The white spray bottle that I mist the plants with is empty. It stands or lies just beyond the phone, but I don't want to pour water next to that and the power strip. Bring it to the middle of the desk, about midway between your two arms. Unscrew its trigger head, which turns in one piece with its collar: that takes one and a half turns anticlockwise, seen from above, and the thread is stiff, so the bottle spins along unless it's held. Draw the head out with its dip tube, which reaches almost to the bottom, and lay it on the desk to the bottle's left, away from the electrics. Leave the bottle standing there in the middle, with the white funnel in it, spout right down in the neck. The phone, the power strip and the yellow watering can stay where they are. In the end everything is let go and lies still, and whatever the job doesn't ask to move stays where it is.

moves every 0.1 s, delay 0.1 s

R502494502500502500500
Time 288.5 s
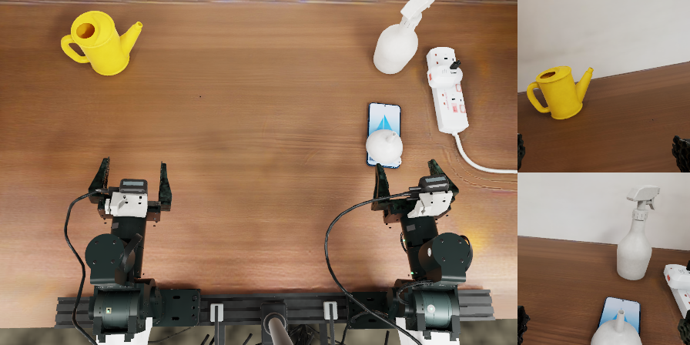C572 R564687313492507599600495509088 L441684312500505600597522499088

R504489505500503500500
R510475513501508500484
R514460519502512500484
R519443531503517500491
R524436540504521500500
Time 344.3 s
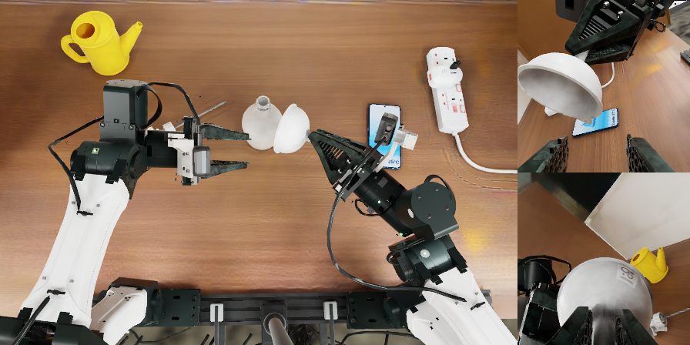C572 R519655315426492567540575552013 L491660309598517504496544410033

hold
L504501501499500501500
L509502502497501501500
L518504504494501502500
L525507505490501504500
L526509505488500504500
L524509506489499504500
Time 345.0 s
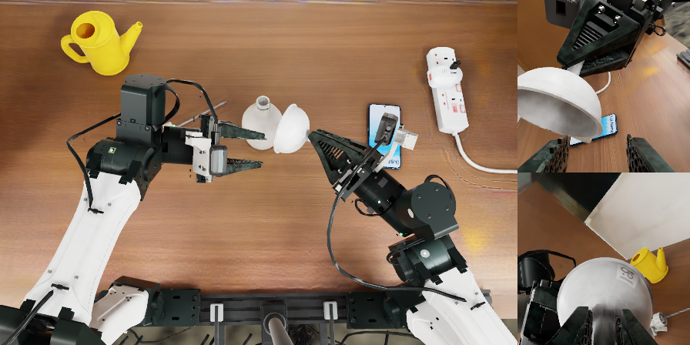C572 R519655315426492567540575552013 L500660309598519499490543410033

L520508505491497503500
L517509504492497502500
L512508503493496502500
L508507503493496502500
L504504503495497502500
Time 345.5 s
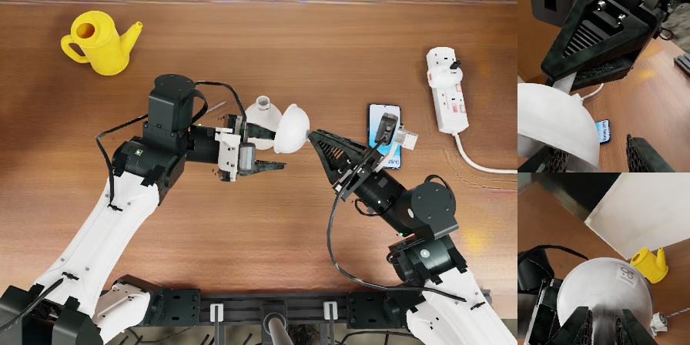C572 R519655315426492567540575552013 L507662309598520498490539409033

L501503504496497501500
L500502504498498501500
L500501503
L500501502
L500501502
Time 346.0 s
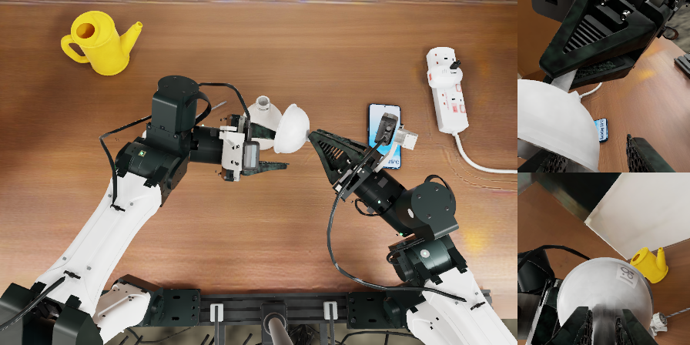C572 R519655315426492567540575552013 L508663310598521499491537408033

hold
hold
hold
L500499500500500500468
L500499500500500500468
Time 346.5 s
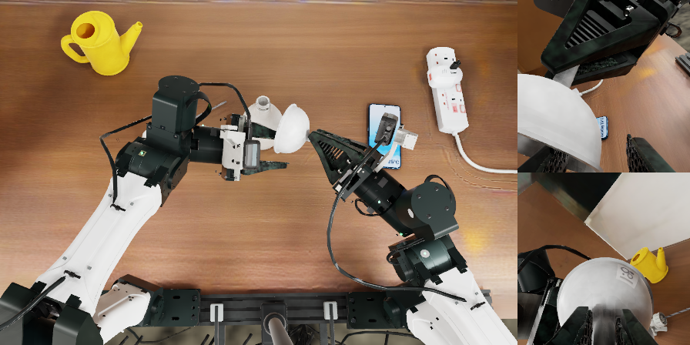C572 R519655315426492567540575552013 L508663310598522499491536407020

L500498500500500500481
L500498500501500499494
L500498501502500499494
L500498500502500500494
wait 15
R500500500500500500532
R500500500500500500532
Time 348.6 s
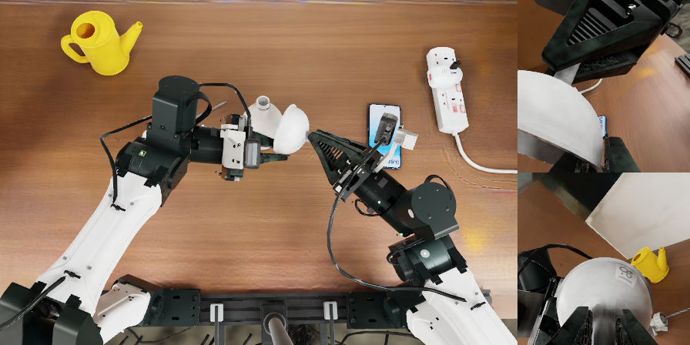C572 R518655314426492567539575553019 L508664310598522500492536407006

R500500500500500500524
R500500500501500499505
hold
hold
hold
R502500497
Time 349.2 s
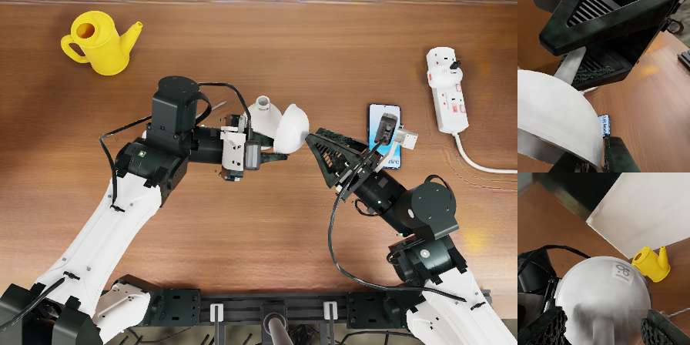C572 R518655314426492567538576552043 L508663310598522500492538408006

R505501495
R511501490502500498500 L498499500
R517504487502500497500 L496499501
R520508488505500491500 L495500509501499502495
R520513489507499486500 L495500516504498505495
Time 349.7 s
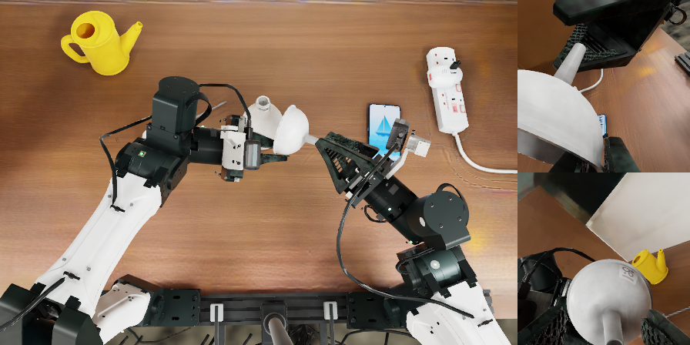C572 R524652310428490569541574553043 L507664310597523499491534406006

R516517497512498475500 L497502533510494515495
R512513502518495468500 L498509546514490523495
R508505508526492461500 L499513557521488534495
R507500512531489457500 L498516560524488542495
R506501511531488459500 L493517556526491547495
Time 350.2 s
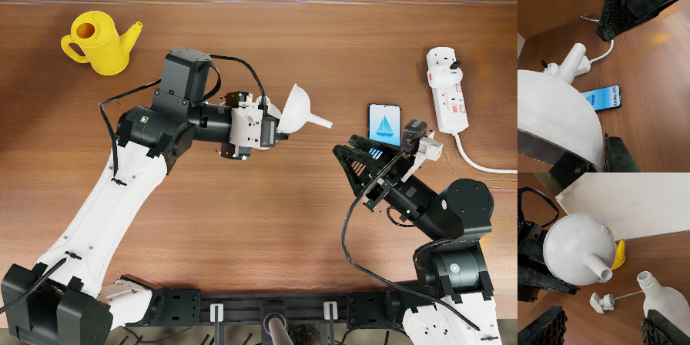C572 R532659313428512568565546560043 L509663322586549511488540409006

R506500510530487463500 L484518553526492550495
R504498506526488472500 L476515546525496553495
R503497505521490479500 L471511542524499554495
R501497501514493487500 L466504537523503554495
R500497500509495493500 L462500533522505555495
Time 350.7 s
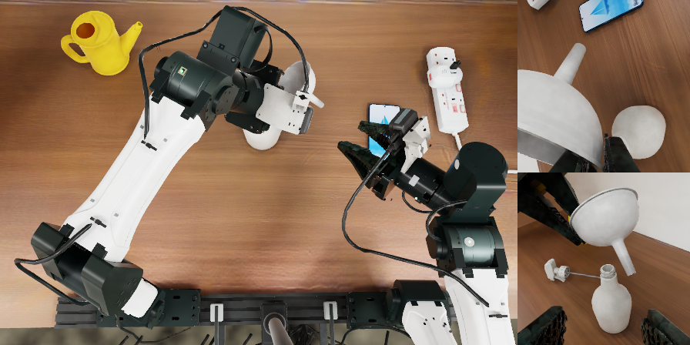C572 R534660317427522564567506574043 L505664334544585531461548422006

R500498500505497497500 L462496528519507553495
R501499500502498498500 L463494524517507551495
L468500521514506543495
L473506518511505535495
L479516513506503525495
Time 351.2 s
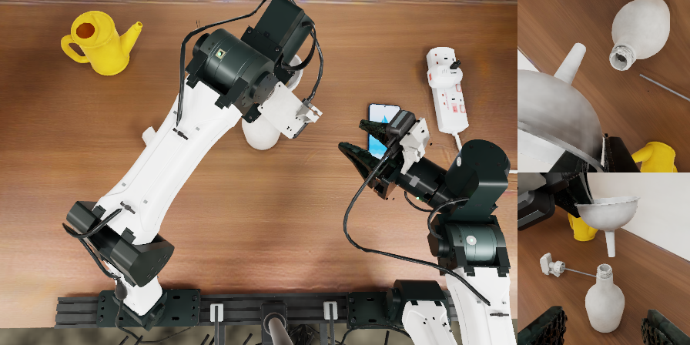C572 R534659316426522564565500576043 L495660340501588548432536436006

L485524510503502518495
L489527506500501513495
L491520501499501509495
L492510500500501507495
L493506500500501506495
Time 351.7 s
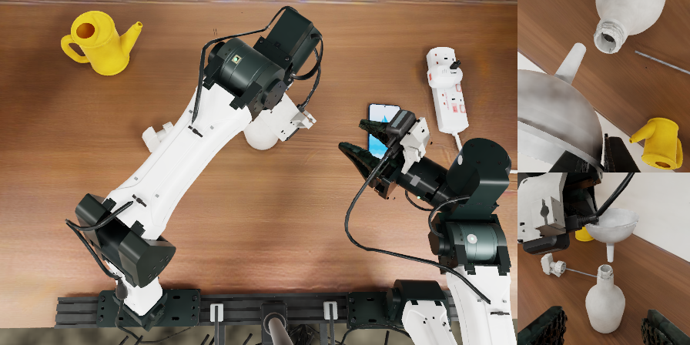C572 R534659316426522563565500576043 L493667342492587549428529437006

L493503500501501505495
L494503500501501505495
L494503499500501505495
L493503499500501505495
L494503499500501504495
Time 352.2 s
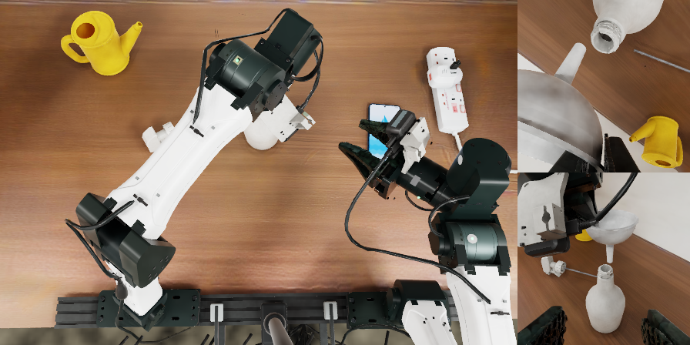C572 R534659316426522563565500576043 L493668342490586550427528438006

L496502499
L498499500
hold
hold
hold
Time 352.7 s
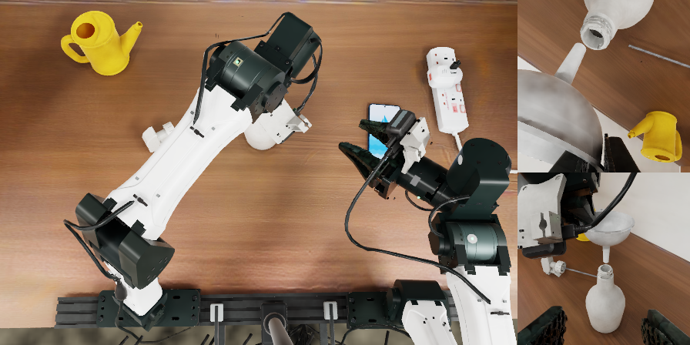C572 R534659316426522563565500576043 L491668342488586550426526438006

hold
L499502501
L498504501
L496509502
L493513503
L493513503499501500495
L493511503
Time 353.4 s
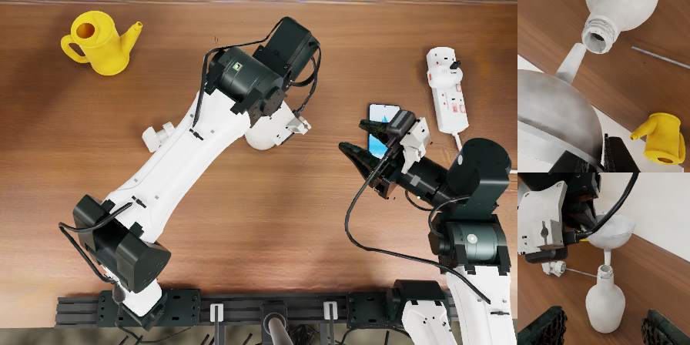C572 R534659316426522563565500576043 L492671343489585551425527440006

L493507502
L495504501
L496503501
L496503501
L496503501
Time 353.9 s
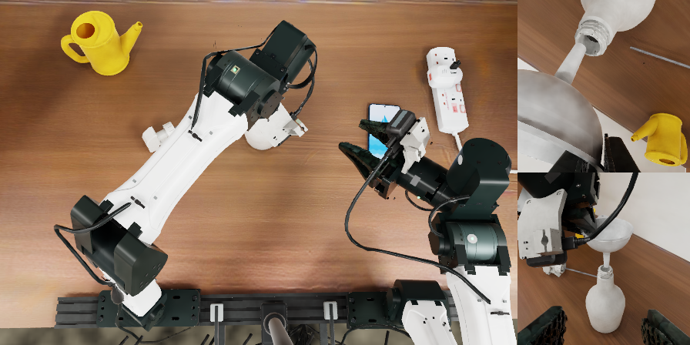C572 R534659316426522563565500576043 L491672343489585552424527440006

L496503502
L497502501
L499502501
hold
hold
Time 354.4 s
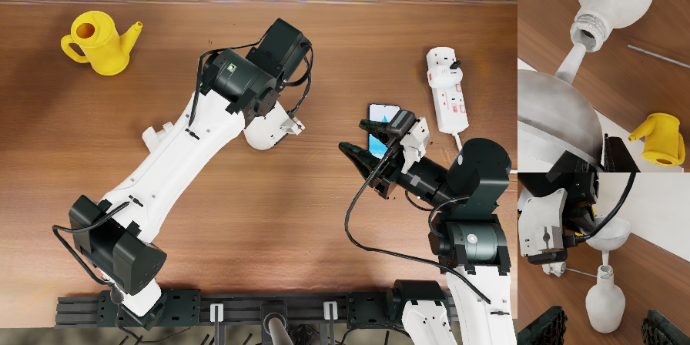C572 R534659316426522563565500576043 L490672343489585551425527439006

hold
hold
L500503500
L499505500
L498507500500501501495
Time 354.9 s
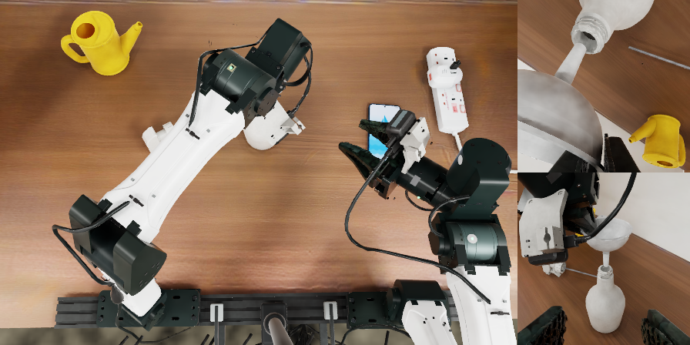C572 R534659316426522563565500576043 L490673344489586551425527439006

L498506500
L498504499
L499504499
L499505499
L499505499
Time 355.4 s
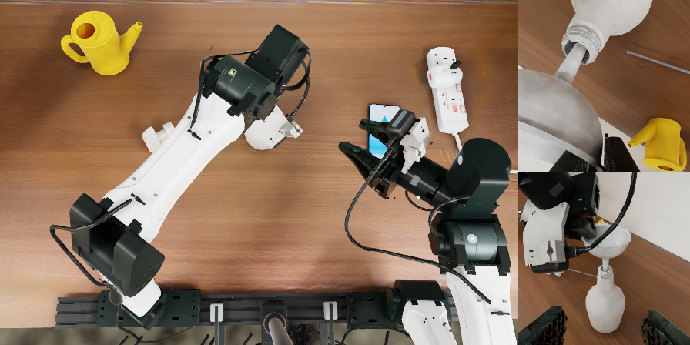C572 R534659316426522563565500576043 L490676344489585551424526440006

L499505499
L499505499
L499504499
L499505499
L499505500
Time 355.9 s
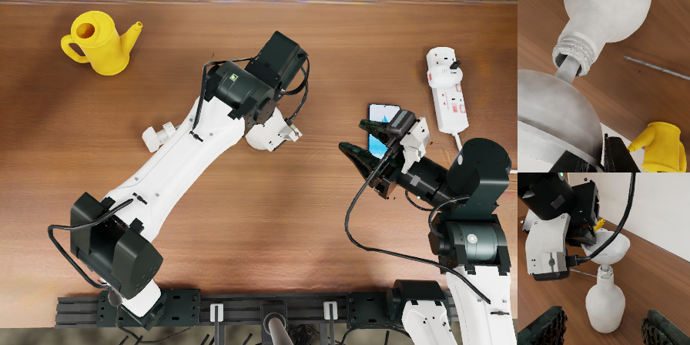C572 R534659316426522563565500576043 L489680344489586551424526440006

L499505499
L499505499
L500505499
L500505499
L499504499
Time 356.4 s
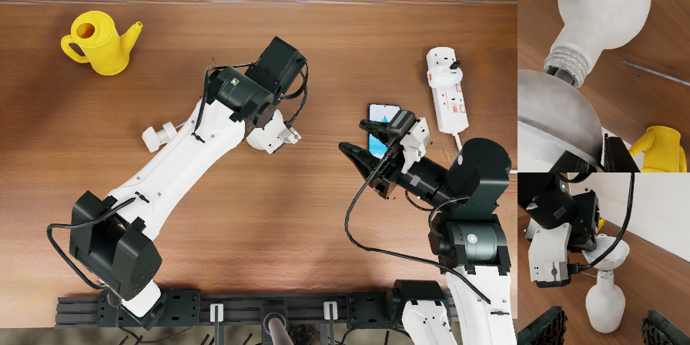C572 R534659316426522563565500576043 L489683344489586551424526440006

L499503499
hold
hold
hold
hold
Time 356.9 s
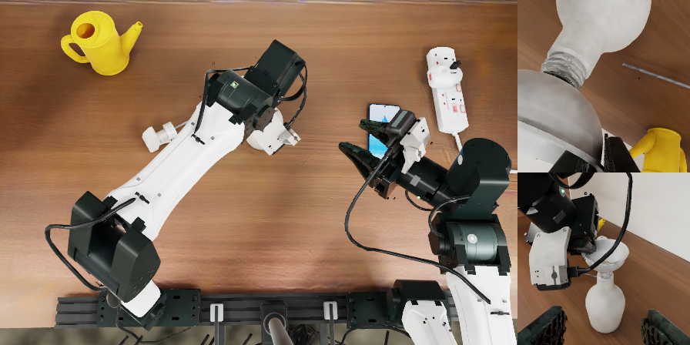C572 R534659316426522563565500576043 L489684343490585551424527440006

L500501500501500500535
L500501500500500500535
L500500500500500500526
L500499500500500500507
hold
hold
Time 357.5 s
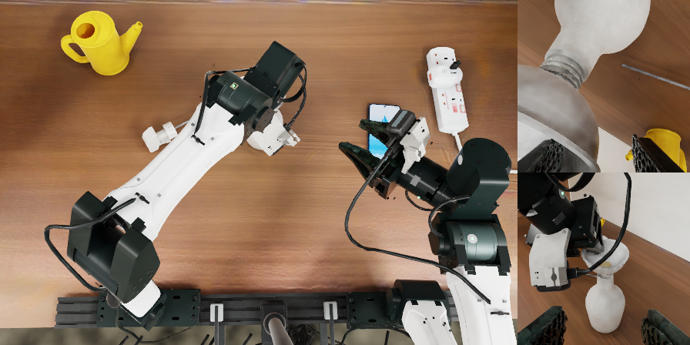C572 R534659316426522563565500576043 L489684343490585551424527440039

hold
L501496498
L501493497
L503485493
L505476490
L505468485504500497500
L504464480506500496500
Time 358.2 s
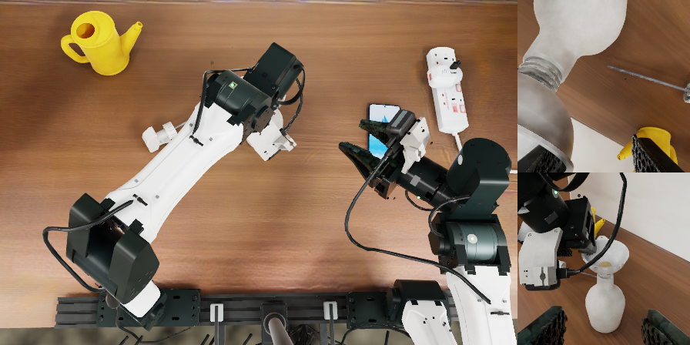C572 R534659316426522563565500576043 L487682339487587547423522439039

L499466474505499496500
L493471470505499497500
L493480475504498498500
L494489479
L498499489
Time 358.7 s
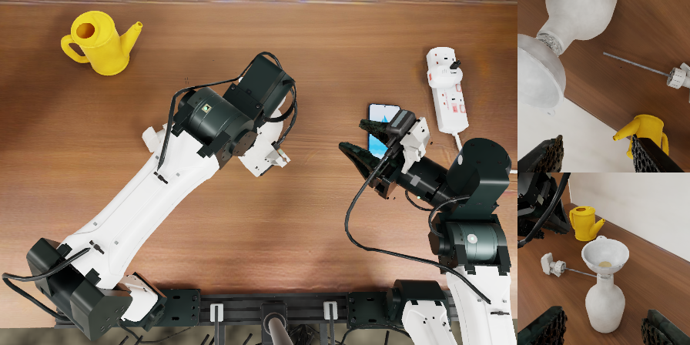C572 R534659316426522563565500576043 L484670328492585552424529441039

L500504494
L502505497
L502503497
L502503498
L502503498
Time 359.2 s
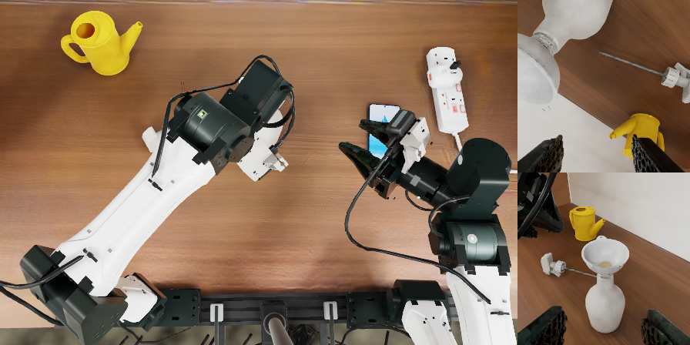C572 R534659316426522563565500576043 L483670327491585552425528441039

L501503498
hold
hold
hold
hold
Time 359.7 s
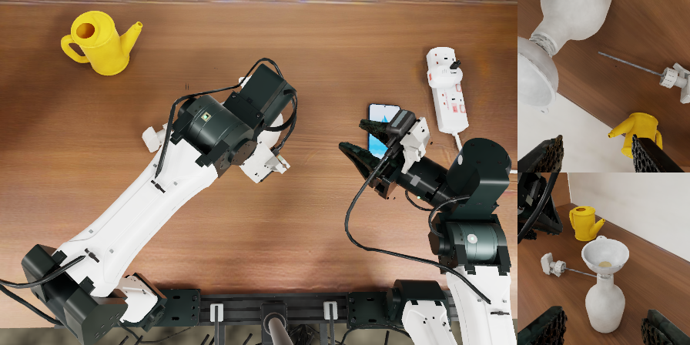C572 R534659316426522563565500576043 L484671327490585552425528440039

hold
hold
hold
hold
hold
